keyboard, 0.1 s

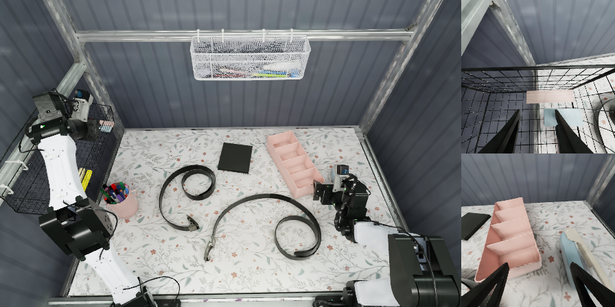R 345 801 500, -4 42 91, 100 4 3, 94. L -468 599 598, -10 65 76, 98 20 -4, 50. Camera 898, -1 78 62, 100 1 0

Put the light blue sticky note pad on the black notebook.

L> d2 r14 s4 i2 x11
